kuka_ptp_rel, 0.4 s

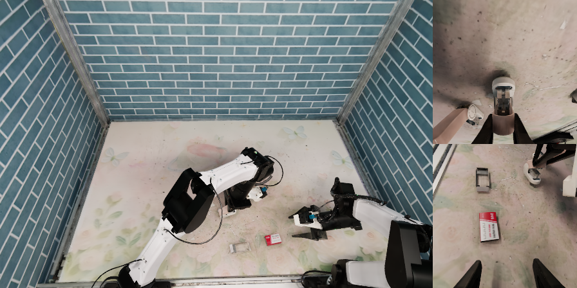R joints -9 75 29 -46 -52 -107, 178 -198 63, 10 78 -61, 98 3 19, 56. L joints -51 135 115 -86 -7 23, 259 13 54, -8 28 -96, -97 -26 1, 22. Camera -142 87 880, 64 -3 -77, -3 -100 2

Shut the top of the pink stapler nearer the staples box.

R: GRIP(56.0)
L: PTP_REL {A1 0.00, A2 -0.30, A3 -0.47, A4 0.58, A5 0.05, A6 0.08}
L: GRIP(16.9)
